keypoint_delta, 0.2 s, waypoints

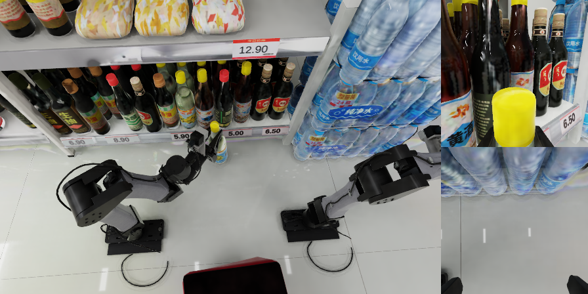R 593 699 311, -4 89 46, 100 2 5, 92. L -16 685 426, 55 -18 82, 83 -1 -56, 31. Camera 787, 0 88 47, 100 0 0

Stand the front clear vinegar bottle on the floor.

R500500500 L497514494482508513534506480
